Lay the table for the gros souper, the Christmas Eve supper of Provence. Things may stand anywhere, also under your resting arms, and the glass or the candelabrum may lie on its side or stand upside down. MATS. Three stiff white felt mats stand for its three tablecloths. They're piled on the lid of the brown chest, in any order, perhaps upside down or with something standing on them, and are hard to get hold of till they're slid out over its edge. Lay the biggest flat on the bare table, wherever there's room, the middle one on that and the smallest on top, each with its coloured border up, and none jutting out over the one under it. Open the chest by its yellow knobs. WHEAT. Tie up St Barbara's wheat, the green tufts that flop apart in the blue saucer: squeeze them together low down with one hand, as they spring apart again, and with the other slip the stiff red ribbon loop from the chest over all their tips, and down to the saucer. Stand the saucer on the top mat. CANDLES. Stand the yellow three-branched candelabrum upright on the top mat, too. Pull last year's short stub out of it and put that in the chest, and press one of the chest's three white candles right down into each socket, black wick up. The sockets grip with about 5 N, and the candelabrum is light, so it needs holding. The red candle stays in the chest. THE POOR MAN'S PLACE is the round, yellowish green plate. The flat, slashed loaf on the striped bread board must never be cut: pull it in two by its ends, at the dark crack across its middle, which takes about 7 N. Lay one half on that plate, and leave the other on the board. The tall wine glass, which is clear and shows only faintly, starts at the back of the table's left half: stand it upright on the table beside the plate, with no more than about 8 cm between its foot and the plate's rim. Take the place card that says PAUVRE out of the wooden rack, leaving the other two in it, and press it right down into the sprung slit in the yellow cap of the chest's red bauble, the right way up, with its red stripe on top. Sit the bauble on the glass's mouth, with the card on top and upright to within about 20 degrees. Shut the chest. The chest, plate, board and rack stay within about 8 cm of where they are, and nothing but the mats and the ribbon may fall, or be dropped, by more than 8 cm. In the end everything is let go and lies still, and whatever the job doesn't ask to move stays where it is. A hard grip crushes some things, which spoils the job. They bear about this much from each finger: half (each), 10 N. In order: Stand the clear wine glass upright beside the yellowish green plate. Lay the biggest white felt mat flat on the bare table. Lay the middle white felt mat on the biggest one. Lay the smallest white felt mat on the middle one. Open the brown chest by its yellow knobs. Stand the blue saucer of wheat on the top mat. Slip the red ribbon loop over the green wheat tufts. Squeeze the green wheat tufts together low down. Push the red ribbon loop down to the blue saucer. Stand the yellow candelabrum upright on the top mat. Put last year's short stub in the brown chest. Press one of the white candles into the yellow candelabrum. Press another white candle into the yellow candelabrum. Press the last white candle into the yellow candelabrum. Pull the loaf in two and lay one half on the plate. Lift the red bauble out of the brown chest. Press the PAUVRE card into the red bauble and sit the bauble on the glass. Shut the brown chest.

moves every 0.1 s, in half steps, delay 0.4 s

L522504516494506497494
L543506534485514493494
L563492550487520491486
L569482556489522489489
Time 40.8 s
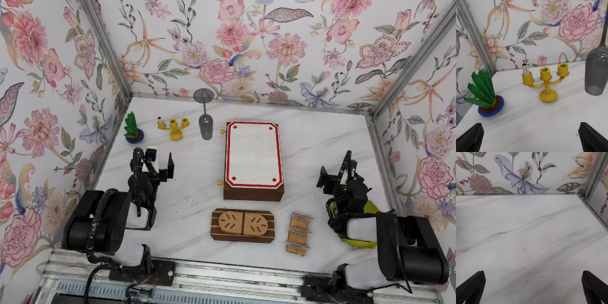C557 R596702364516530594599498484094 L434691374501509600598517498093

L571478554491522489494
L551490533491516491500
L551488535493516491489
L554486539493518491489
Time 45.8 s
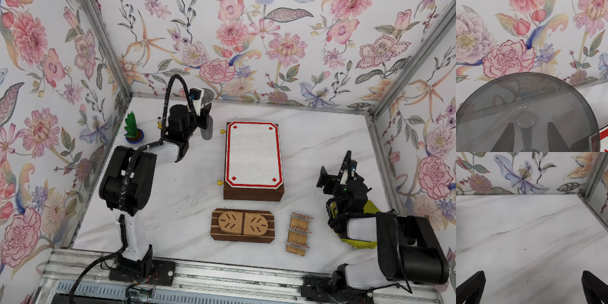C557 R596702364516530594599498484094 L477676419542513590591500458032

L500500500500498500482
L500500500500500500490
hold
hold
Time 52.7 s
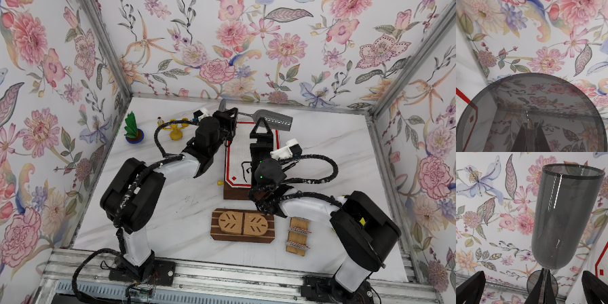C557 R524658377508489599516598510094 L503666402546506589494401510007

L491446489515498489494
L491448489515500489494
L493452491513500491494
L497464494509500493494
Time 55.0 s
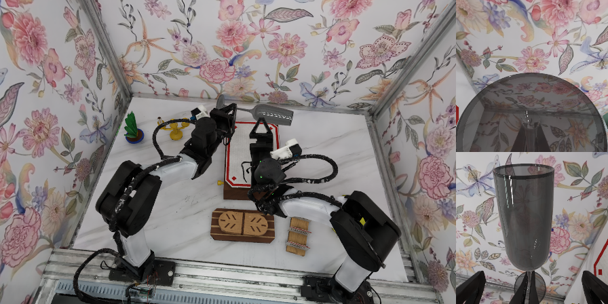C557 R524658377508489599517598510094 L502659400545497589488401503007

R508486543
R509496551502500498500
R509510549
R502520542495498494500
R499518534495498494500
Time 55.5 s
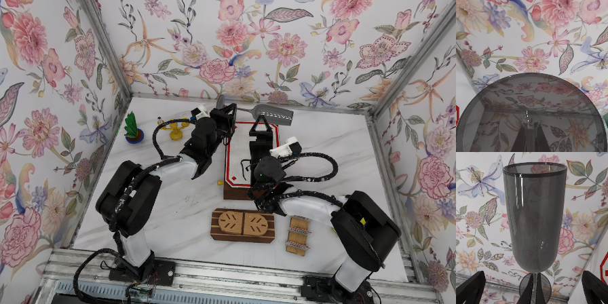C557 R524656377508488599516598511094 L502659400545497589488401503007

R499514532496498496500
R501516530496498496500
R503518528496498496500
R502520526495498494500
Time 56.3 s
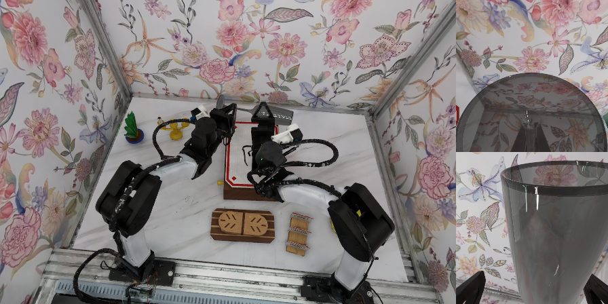C557 R525652387508485599514598513094 L502659400545497589488401503007

R503520512496500496478
R503518512498500496478
R503518512498498496488
R501512508 L500504500
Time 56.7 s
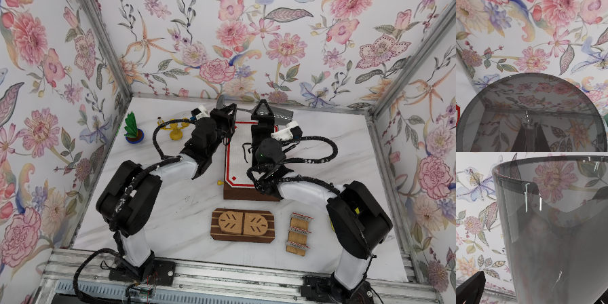C557 R525652389508486599515598513094 L502660400545497589488401503007

R503510508 L500504500
R503508506 L500504500
R502504502500500500481
R502500500500500500481
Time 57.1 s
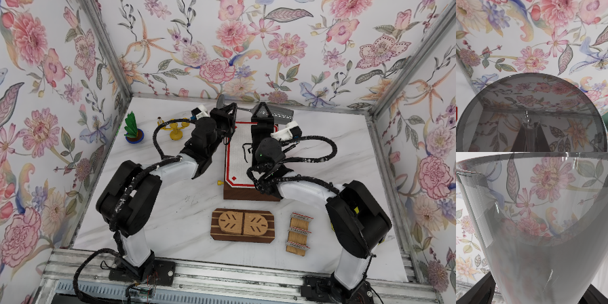C557 R525653390508487599516598512073 L502659401545497589487401503007

R502498498500500500490
R502498498500500500495
R502498498500500500495
R502498498500500500494
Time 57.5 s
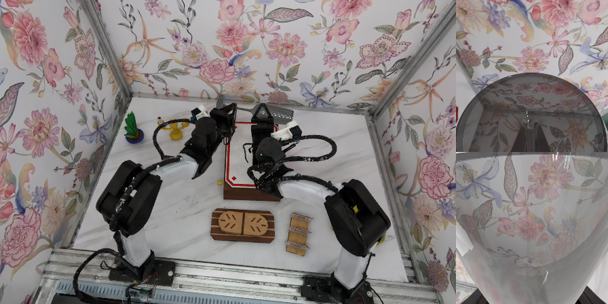C557 R525655391507488599517598511062 L502659401545497589487401503007

R502498498500500500490
hold
hold
hold
hold
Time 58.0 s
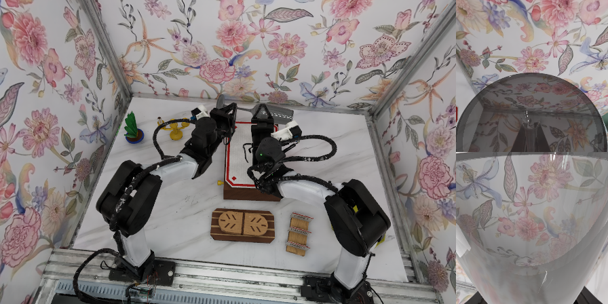C557 R525655391507488599517598511060 L502659401545497589487401503007

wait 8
R500498500 L500502500500500500514
L500502498500500500506
L500502498500500500524
R500494500 L500502500498500498517
R500492500 L500502500500500498511
R500492500
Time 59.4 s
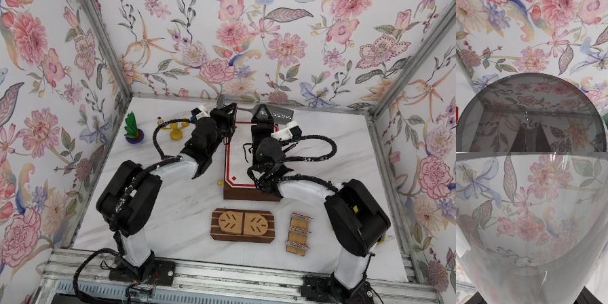C557 R525655391507488599516598511060 L502659401545497589487401503008

R500492500
R500492500
R500492500 L495502490498500498510
R500492500 L490502481500500498510
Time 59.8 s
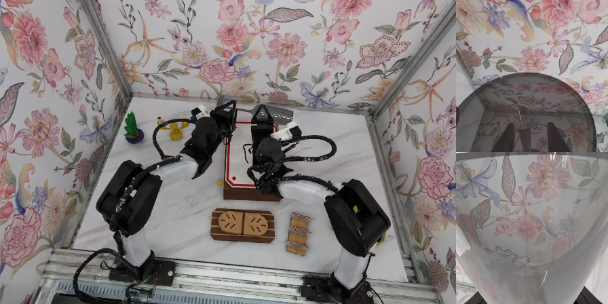C557 R525656391507489599517598510060 L502659401545497589488401502032

R504498500500502498490 L482500455502504498505
R510504499495504494490 L476486432506508495500
R533504491489508487490 L469484428510518495500
R559506485484512481490 L468492435514526497500
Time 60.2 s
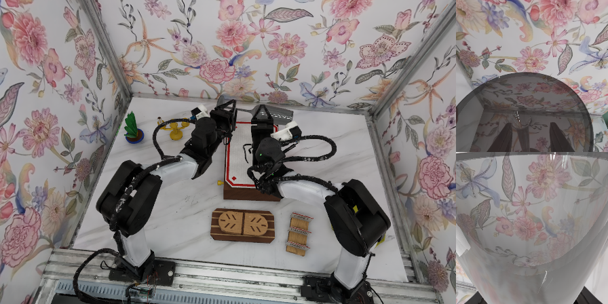C557 R525656391507489599517598510060 L502660400545497589488401502039

R580504477480514476490 L474524456512534501500
R586506476477516472490 L472550474511536505500
R574514479476514474490 L482544484512536505500
R568524480471514471490 L492558483513542507500
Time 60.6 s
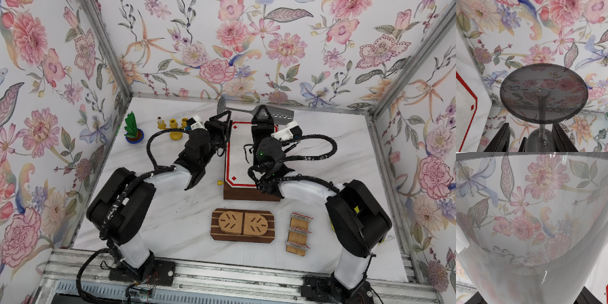C557 R527656391508491599521598508060 L498665392548499588489401505041

R568534480469514469490 L494566478513546509500
R564536480469514469490 L494558476515544507500
R565534482471516471490 L490558479513542507500
R561532482471516471490 L490556481513542507500
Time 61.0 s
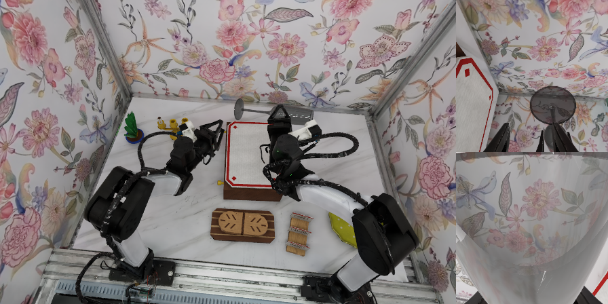C557 R539652387514495599529596501060 L491672389558498582491401504041

R560532480471516471490 L486560483511540507500
R572534477467520467490 L486562483511540507500
R580536475464522461490 L488556483515542507500
R586542474462526457490 L497532486516536505500
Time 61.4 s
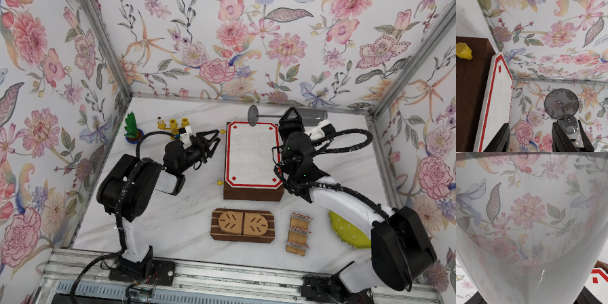C557 R549652384519504598540591488060 L488685389571499571495400504041

R586546474460526455490 L501516486514528503500
R584554472458528456490 L505498488512518503500
R586558472458528456490 L505492491510512501500
R588558470460528453490 L502498498506508501500
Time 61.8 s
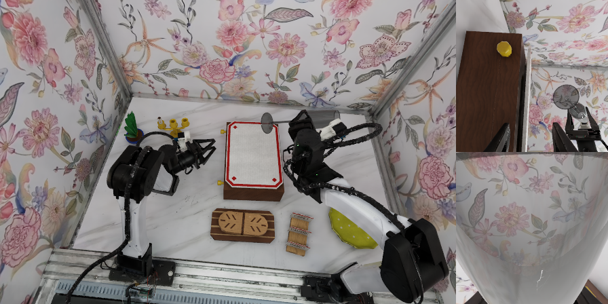C557 R561653381528513595552581473060 L484699388582501557498400505041

R591560468460528453490 L500500500504504502500
R595560465462528453490 L498502502
R595558467464526455490 L496504502
R572542473473522464490 L496506502
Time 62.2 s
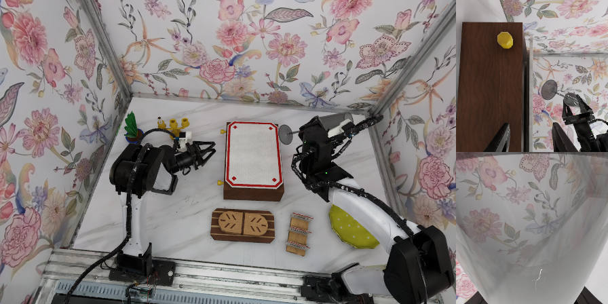C557 R572658378541522588563564455060 L485700386587499549499400500041

R570536474477520466490 L498506502
R572532475479520468490 L500506500
R570532478481520472490
R576534475484522473490
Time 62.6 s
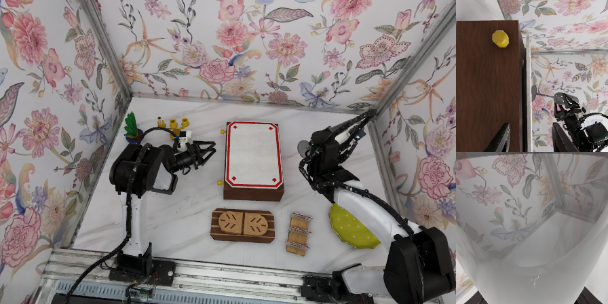C557 R586666374555527579568541439060 L485699386588498548499400498041

R574538473484520477490
R574544471484522477490
R556536479486518483490
R545532484489516485490
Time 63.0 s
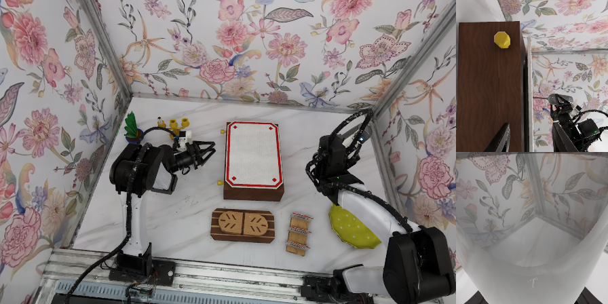C557 R596671371563527573569524431060 L485699386588499548500400498041

R537532489489514485490
R539542486487514485490
R537542487487514487490
R533536487489512489490
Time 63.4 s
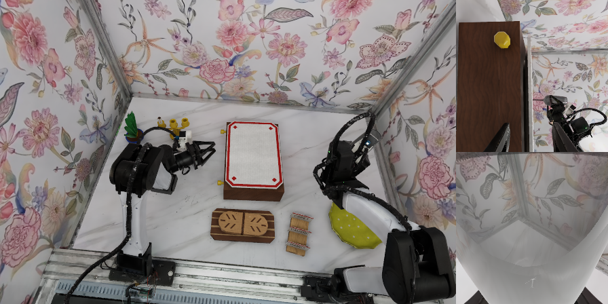C557 R605675368570526567566513426060 L485699386588499548500400498041

R527530489493512491490
R521530490493510493490
R517534492493510493490
R517536490493510495490
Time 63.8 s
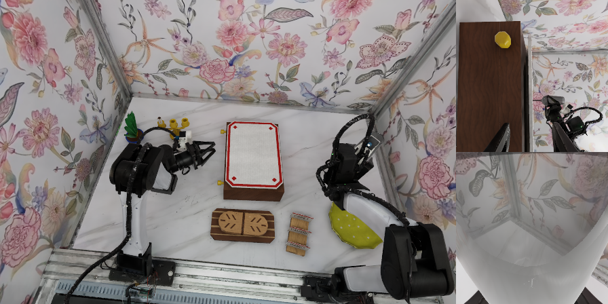C557 R610678367573525564564506424060 L485700386588499548500400498041

R517536490493510495490
R513532491496510496490
R511528493496510496490
R509526493496510498490
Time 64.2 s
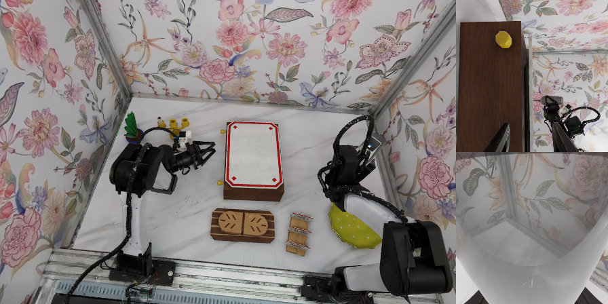C557 R612680366574524563564503423060 L485700386588499548500400499041

R509524491496510498490
R509524491496510498490
R509524491496510498490
R509524491496510498490
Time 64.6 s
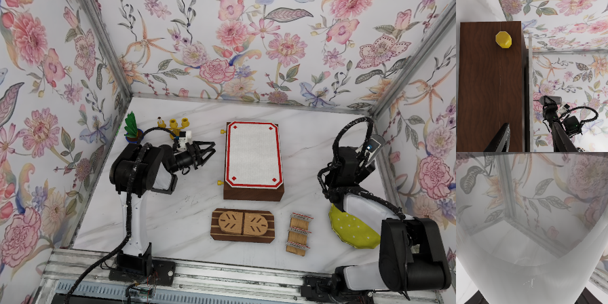C557 R613681366575523562563503423060 L485700386588499548500400499041

R507520491496508498490
R505512493498506498490
R504504496
hold
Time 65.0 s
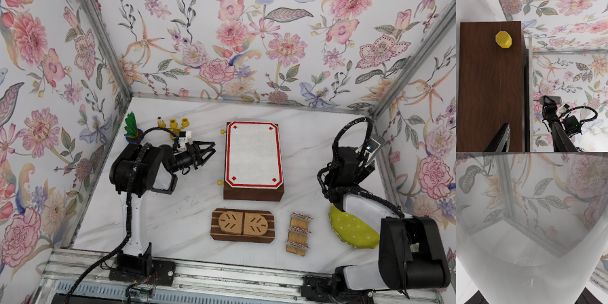C557 R614682366576523561563502422060 L485700386588499548500400499041

hold
hold
hold
R498508500
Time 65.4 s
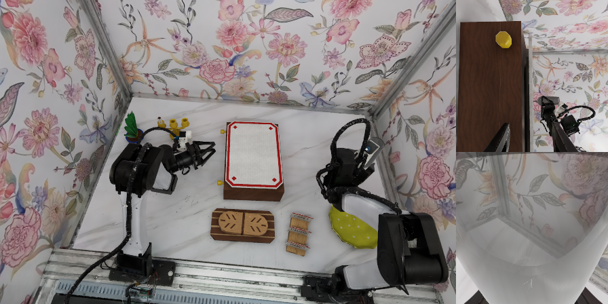C557 R615684365578524558560499420060 L485700386588499548500400499041

R498512502
R500518502
R500520502
R500518502
R500512502
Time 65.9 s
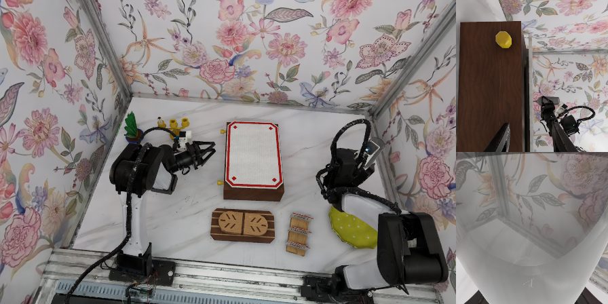C557 R615685365578523558560500420060 L485700386588499548500400499041

R500504502
hold
R500502502500500500514
R500502502500500500509
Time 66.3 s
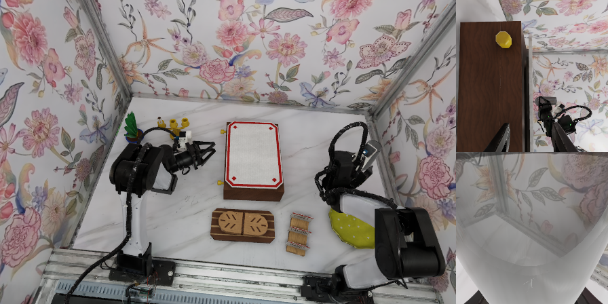C557 R615688365578524558560499420060 L485700386588499548500400499041

R500502502500500500506
R500506500
R500508500
R500508500
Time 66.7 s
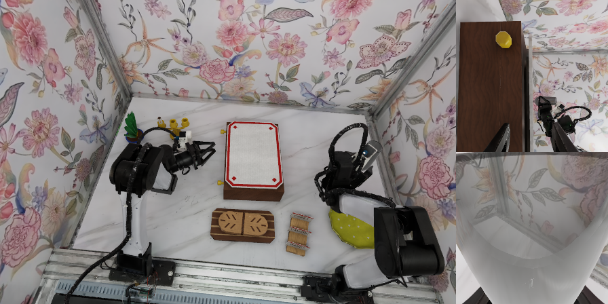C557 R615688365578523558560500420066 L485700386588499548500400499041

R500506500
R500504500496498500518
R500504500496498500518
R500504500496498500510
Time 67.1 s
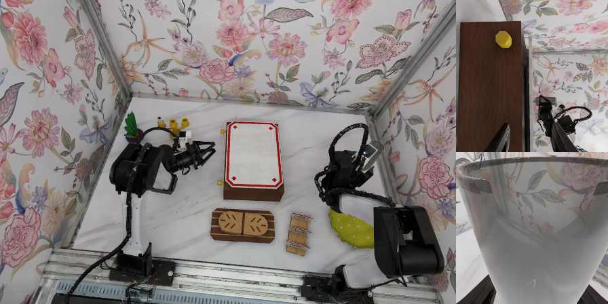C557 R615688365578522558560501420069 L485700386588499548500400499041

R498502500
hold
hold
R488496495
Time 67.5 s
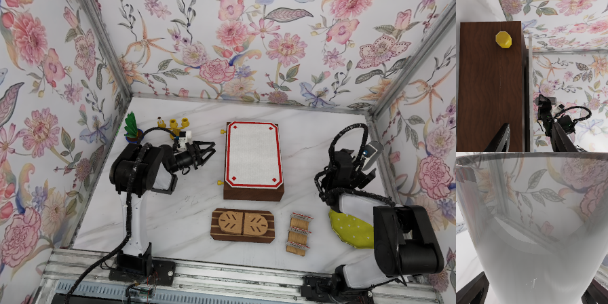C557 R615688365578523558559501420086 L485700386588499548500400499041

R479492488
R459484470
R441476453
R456478456
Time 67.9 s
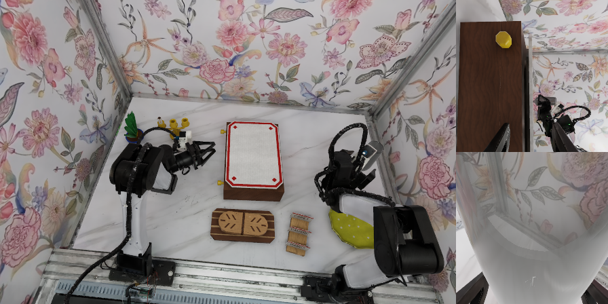C557 R615689365578524558560499420086 L485700386588499548500400499041

R454482460500504500500
R450492460492502501500
R436494478484492503493
R430488498478484506493
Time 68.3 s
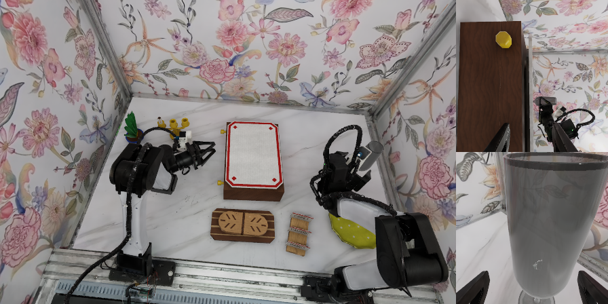C557 R608687362575524561563500422086 L485700386588499548500400499041

R436486522475480508486
R435492532471474513490
R433506534465468513485
R431518534459464514490
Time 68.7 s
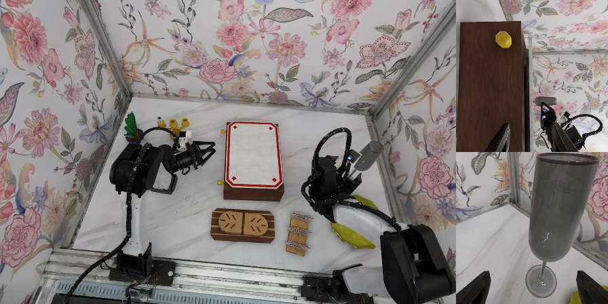C557 R599687358573527563566497425084 L485700386588499548500400499041

R431524534455462512485
R433522534455460512490
R435518532455460514485
R439516532455458514490
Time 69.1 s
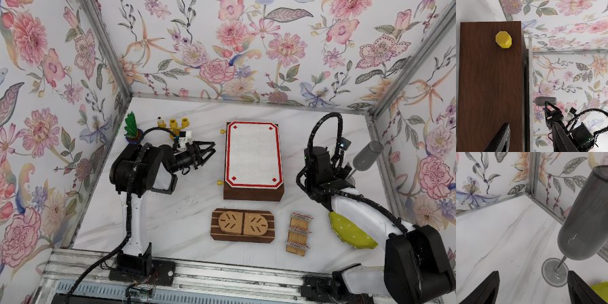C557 R589683364562540567576493435064 L485700386588499548500400499041

R439514532455460514485
R443514531453462514490
R440520528451462515485
R438524524451462515490
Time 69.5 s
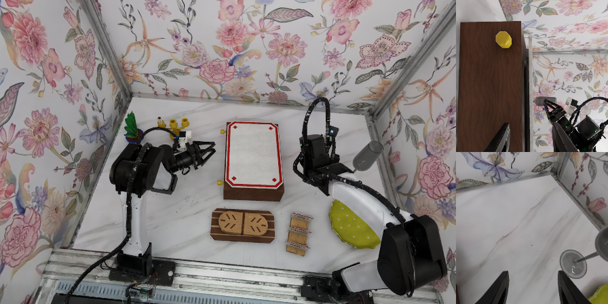C557 R581685370548555568585489449047 L485700386588499548500400499041

R433540512451464517485
R430550504451466517490
R449542495463474513494
R453540488467478511493
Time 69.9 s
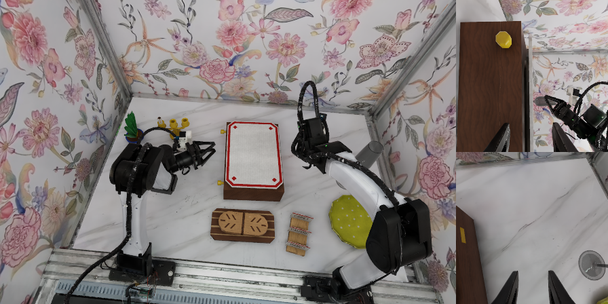C557 R572685377531572562593489466029 L485700386588499548500400499041

R456534484473480511493
R455530492477482510500
R461530494481484508500
R467524493485486507500
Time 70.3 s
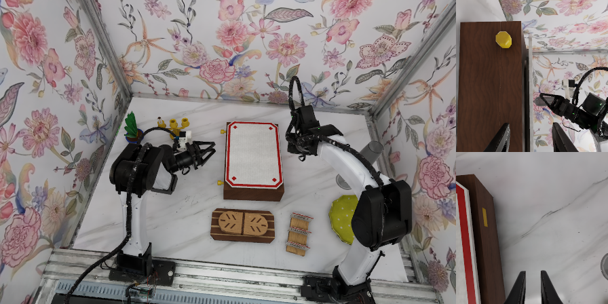C557 R563692380515587547598492483012 L485700386588499548500400499041

R469518495486488505496
R469512495490488505500
R472512499490488505500
R471514495490488503500
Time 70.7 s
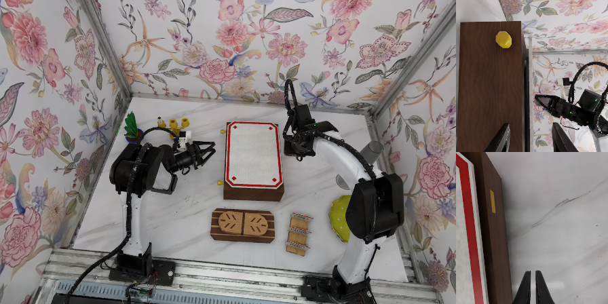C557 R559696380509591539599495489005 L485700386588499548500400499041

R472516497490490503500
R474514496492490503500
R478510496494492503500
R482504498496492502500
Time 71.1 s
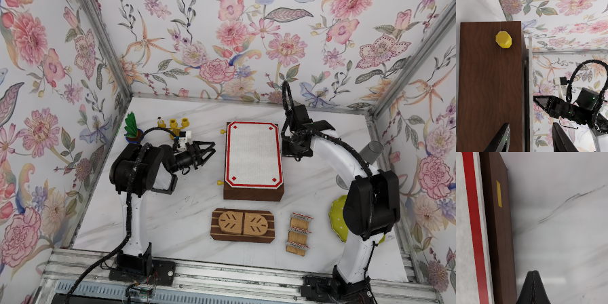C557 R557699379505594535600498492000 L485700386588499548500400499041

R486502497496492500500
R486502497496492500500
R488502499498494500500
R488502499498494500500
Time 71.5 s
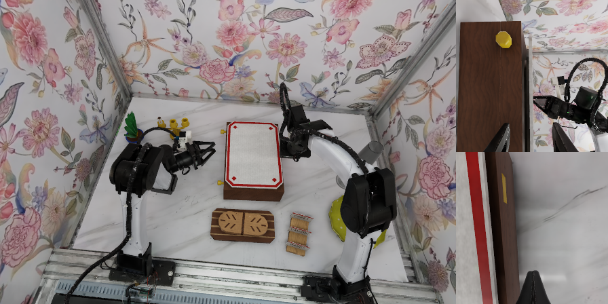C557 R555701379503595532600499493000 L485700386588499548500400499041

R488502499
R492500499
R496500498
hold
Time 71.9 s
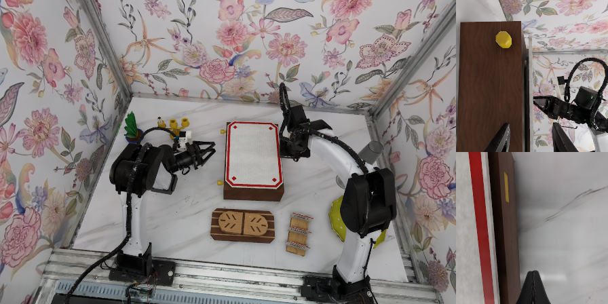C557 R554701379502595532600499494000 L485700386588499548500400499041

hold
hold
R494500501 L508500501
R486498501 L518500502
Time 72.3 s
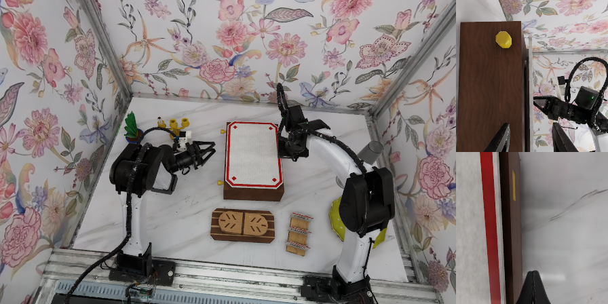C557 R553701379502595531600499496000 L485700386588499548500400499041

R474498502 L526500504
R466498503 L532500503
R464502501 L527500506
R466504501 L517500508
R468504501500508500500 L507502509
R470504501500508498500 L505502510
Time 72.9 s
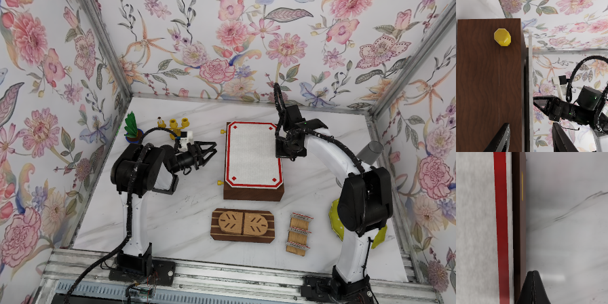C557 R550701379501595531600499499000 L487700386588499548500400498041

R478502502502508498500 L505502508
R482502502502508498500 L507502505
R486502501502508498500 L507502505
R486502503502508498500 L504502504
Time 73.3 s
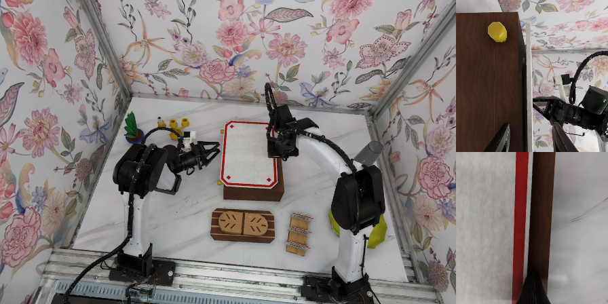C557 R543701379500595531600500500000 L489699386588499548500400498041

R486500503502506498500 L502504502
R488500503500506500500 L500504502
R488500503500506500500
R488502503502508500500
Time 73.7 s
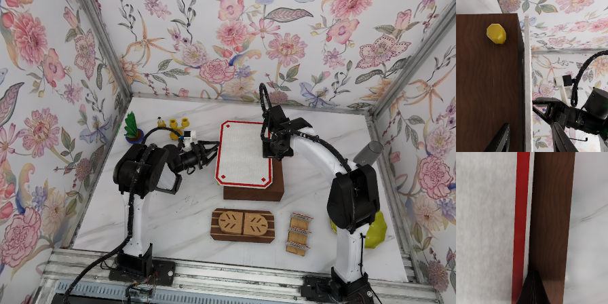C557 R540702379500595531600500500000 L489699386588499548499400498041

R492502501502506500500
R496502500502506498500
R500502502502506498500
R500502502502506498500
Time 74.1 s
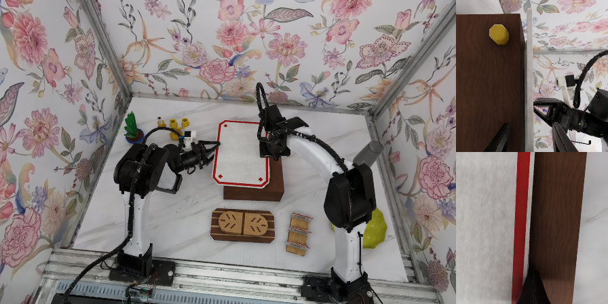C557 R537702379500595531600500499000 L489700387588499548500400499041

hold
hold
hold
hold
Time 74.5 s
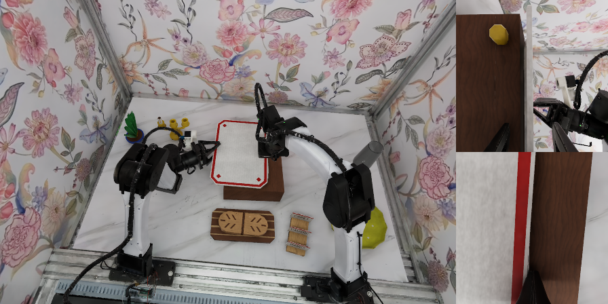C557 R536702379501595531600500499000 L489700387588499548500400499041

hold
hold
hold
L502500504500504500500
